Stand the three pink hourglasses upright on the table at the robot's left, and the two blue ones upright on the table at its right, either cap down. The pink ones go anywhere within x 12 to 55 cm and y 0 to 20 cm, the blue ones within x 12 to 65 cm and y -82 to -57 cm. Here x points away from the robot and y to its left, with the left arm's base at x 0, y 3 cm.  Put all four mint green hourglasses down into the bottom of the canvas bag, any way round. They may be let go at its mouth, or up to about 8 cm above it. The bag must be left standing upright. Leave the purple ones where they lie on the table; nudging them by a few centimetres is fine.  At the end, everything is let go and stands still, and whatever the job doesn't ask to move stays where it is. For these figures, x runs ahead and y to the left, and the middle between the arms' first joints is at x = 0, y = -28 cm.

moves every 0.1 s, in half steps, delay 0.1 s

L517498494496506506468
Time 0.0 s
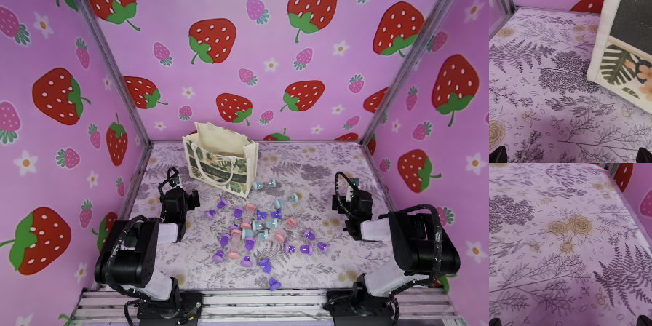C550 R610707378526550583596479483094 L436701378483546587598499519094

L537496488495512512468
L571492476489524523482
L589484467486530534500
L606484456480534546500
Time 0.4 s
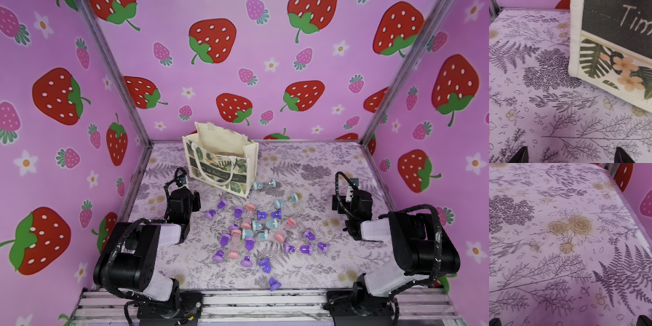C550 R610707378526550583596479483094 L445700376490547588599504510062

L612490451477536552500
L615490452475536557500
L612486456474534560500
L607486460475530562500
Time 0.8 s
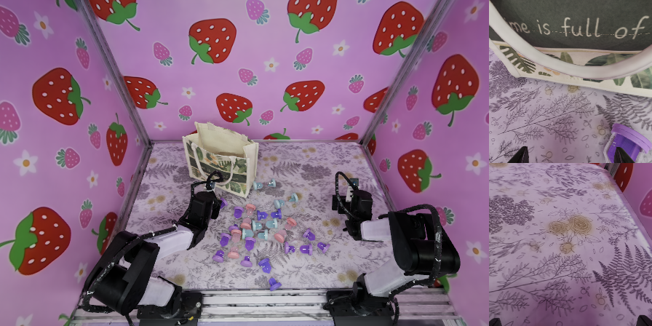C550 R610707378526550583596479483094 L468697370501553585596524484062

L606488461475528562500
L605502468472526565500
L602510472472526570500
L600510486470528571500
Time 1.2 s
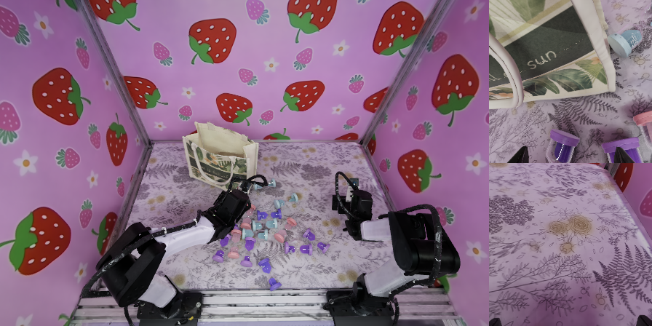C550 R610707378526550583596479483094 L492693366504561579581544462062

L596508499471530572500
L582506526469530571500
L569508544465532573500
L543512564462534572500
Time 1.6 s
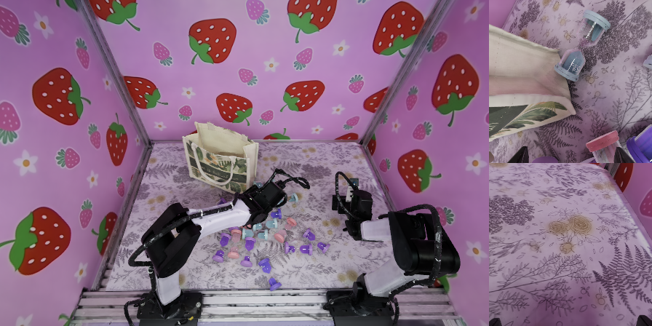C550 R610707378526550583596479483094 L514693370499570571558558443062

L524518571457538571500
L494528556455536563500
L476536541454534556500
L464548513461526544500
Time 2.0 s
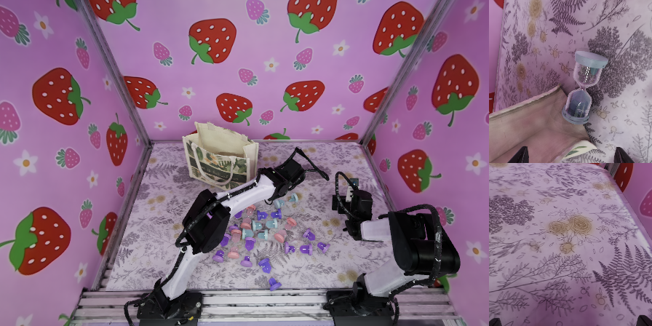C550 R610707378526550583596479483094 L524693385491578562533561428062

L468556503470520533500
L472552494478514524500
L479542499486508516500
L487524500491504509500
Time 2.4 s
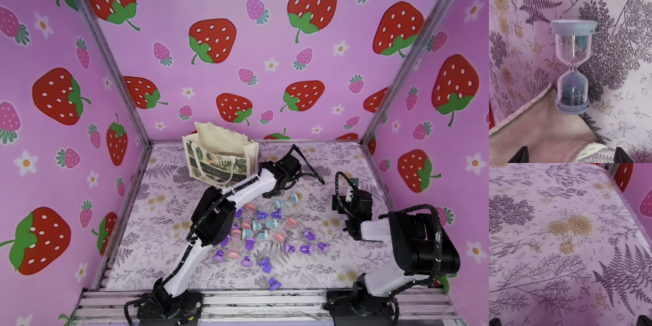C550 R610707378526550583596479483094 L521699387485583554518556419062

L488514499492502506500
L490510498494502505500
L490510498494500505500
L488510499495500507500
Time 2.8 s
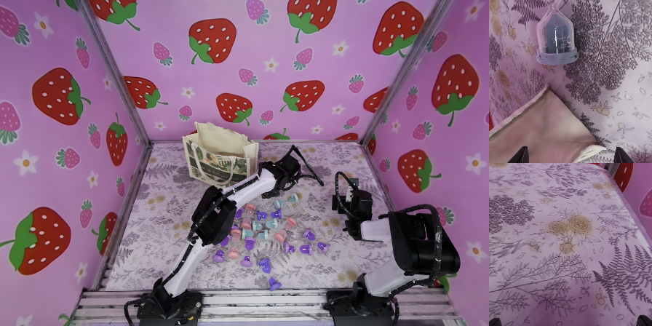C550 R610707378526550583596479483094 L521700387485584553516554418062

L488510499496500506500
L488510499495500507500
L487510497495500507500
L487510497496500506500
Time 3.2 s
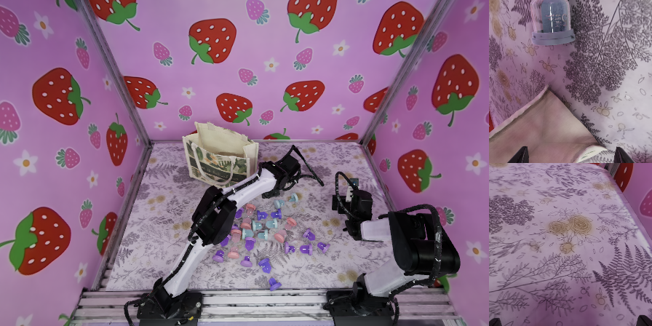C550 R610707378526550583596479483094 L521700387485584553515555418062

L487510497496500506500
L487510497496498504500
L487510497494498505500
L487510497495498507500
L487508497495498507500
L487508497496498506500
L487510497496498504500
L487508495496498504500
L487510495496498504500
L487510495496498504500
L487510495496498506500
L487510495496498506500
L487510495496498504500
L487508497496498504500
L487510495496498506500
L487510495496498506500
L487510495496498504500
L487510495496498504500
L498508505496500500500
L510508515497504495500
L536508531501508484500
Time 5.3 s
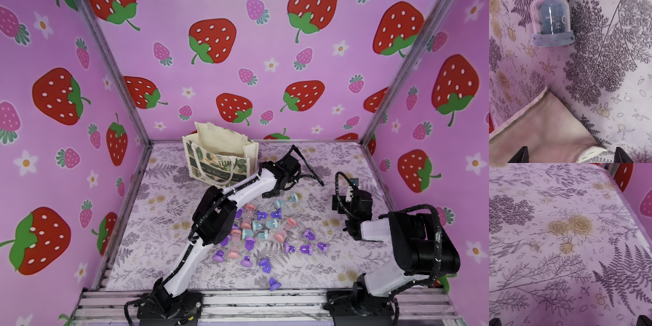C550 R610707378526550583596479483094 L522700388486584552515554417062

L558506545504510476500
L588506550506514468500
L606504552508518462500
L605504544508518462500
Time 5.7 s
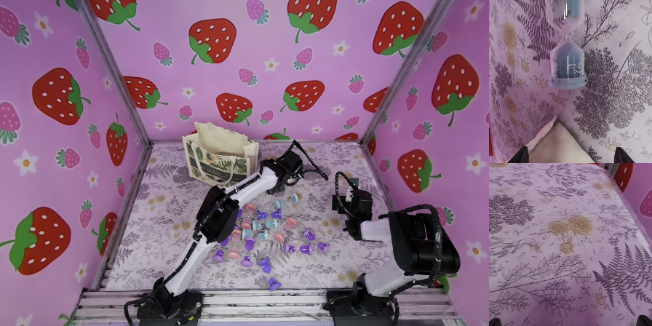C550 R610707378526550583596479483094 L531701394499583556519555418062

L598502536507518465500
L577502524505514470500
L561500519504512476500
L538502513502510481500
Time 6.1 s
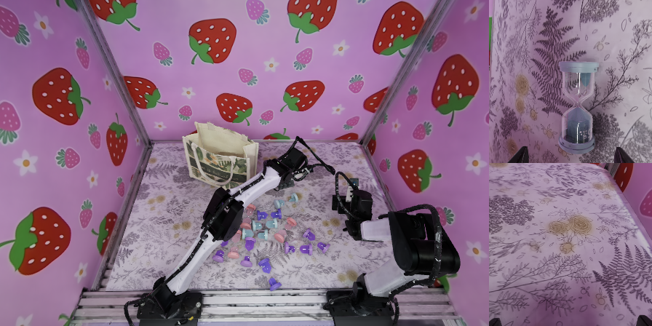C550 R610707378526550583596479483094 L544701400517579559523555419062

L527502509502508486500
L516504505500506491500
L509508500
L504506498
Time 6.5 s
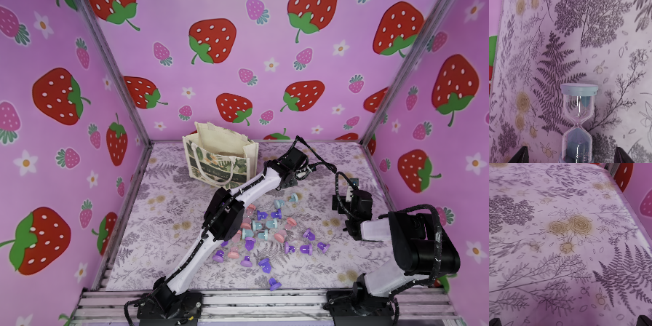C550 R610707378526550583596479483094 L548700401524577559525554419062

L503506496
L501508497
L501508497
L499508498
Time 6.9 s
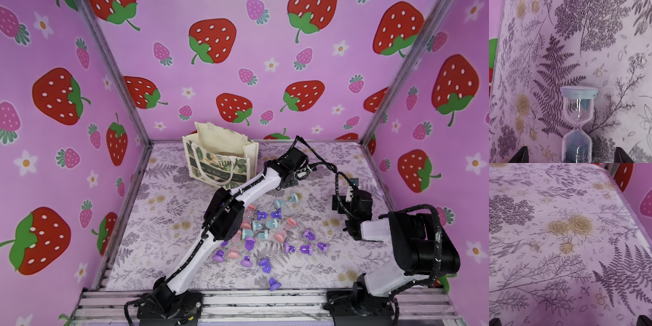C550 R610707378526550583596479483094 L549700401525577559524554419062

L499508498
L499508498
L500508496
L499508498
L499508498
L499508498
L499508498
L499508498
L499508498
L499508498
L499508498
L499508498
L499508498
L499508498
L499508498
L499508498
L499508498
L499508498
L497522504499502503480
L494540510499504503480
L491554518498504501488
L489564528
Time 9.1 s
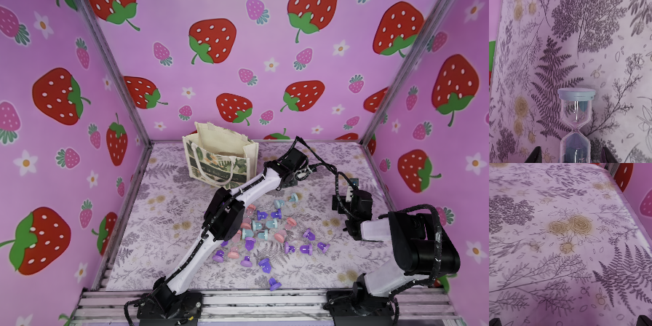C550 R610707378526550583596479483094 L549702401526577558523554419043

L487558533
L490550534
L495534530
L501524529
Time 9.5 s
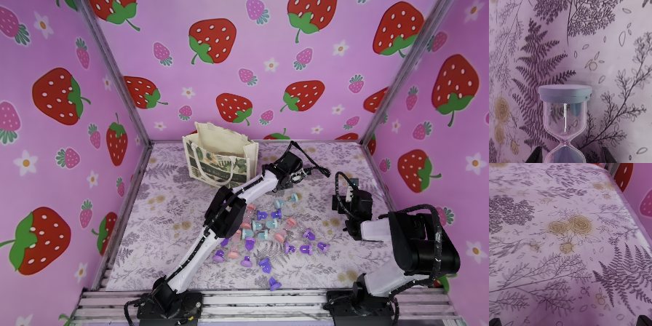C550 R610707378526550583596479483094 L546713405525579556522552417042

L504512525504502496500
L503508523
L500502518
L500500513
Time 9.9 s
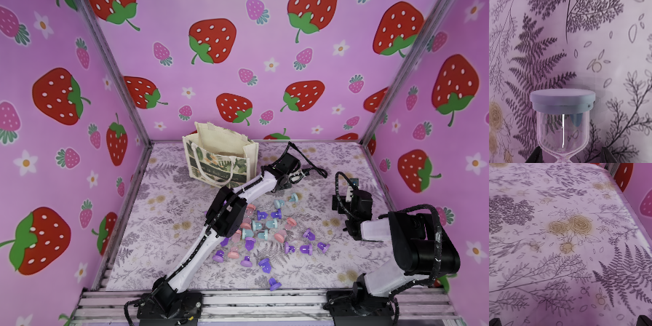C550 R610707378526550583596479483094 L546716407526578557521553418042

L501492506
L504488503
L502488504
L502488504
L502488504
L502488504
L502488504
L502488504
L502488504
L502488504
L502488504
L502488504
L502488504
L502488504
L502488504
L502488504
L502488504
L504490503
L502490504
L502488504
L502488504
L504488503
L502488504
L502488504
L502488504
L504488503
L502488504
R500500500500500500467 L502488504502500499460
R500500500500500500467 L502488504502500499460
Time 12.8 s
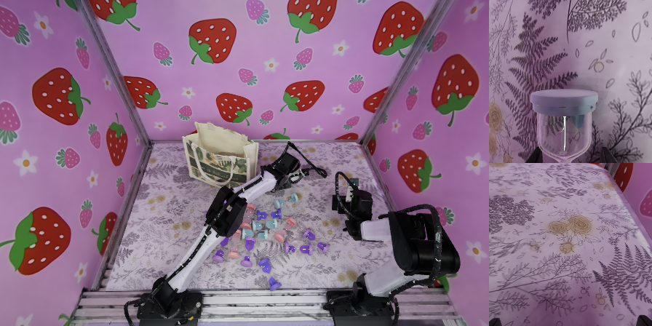C550 R610707378526550583596479483087 L546716408526578557521553418037

R500500500500500500483 L501496497500500500468
L502494499500500500468
L502494499500500500468
L502494499
L502494499
L502494499
L502474499
L502454499
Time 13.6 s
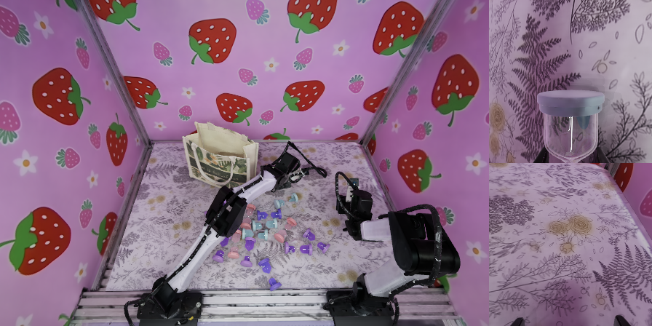C550 R610707378526550583596479483062 L546716408526578557521553418032

R483496497496494496500 L502420499504498496490
R467494492492486493500 L503392501506494490490
R436486483484476486500 L496362491513488478490
R415478477479466479500 L489316487522482462490
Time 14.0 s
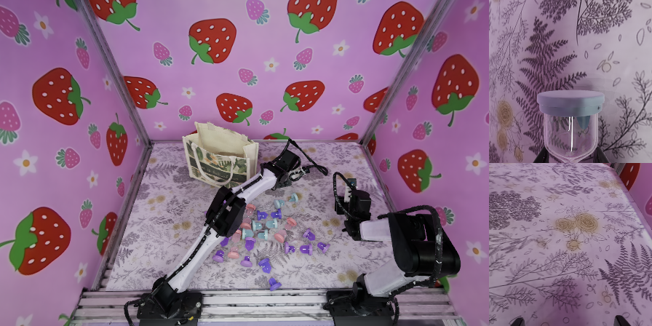C550 R607707377523552582597478487062 L546712408526578556521552418032

R395476469471458472500 L486280485528478453490
R391478465463456467500 L490258494533476446490
R388480464459454462500 L489264496535476445490
R390484459456454461500 L479288490529478450490
